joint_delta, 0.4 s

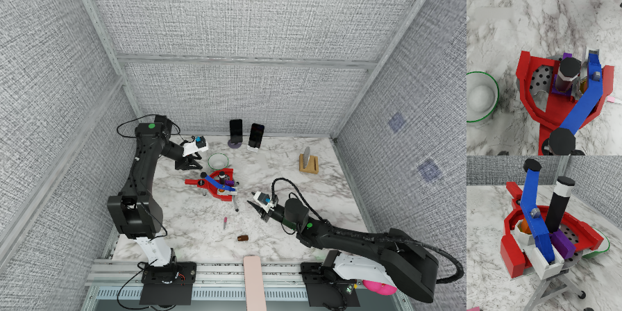R joints 50 71 22 37 -3 -16, 236 -11 175, 59 78 -22, 80 -54 26, 30. L joints 2 102 106 -86 43 81, 344 201 266, 12 -67 -73, -99 -14 -3, 39. Camera -100 82 882, 62 -2 -79, 0 -100 2

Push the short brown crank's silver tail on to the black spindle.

R500500500500500500499 L511448425658470303501
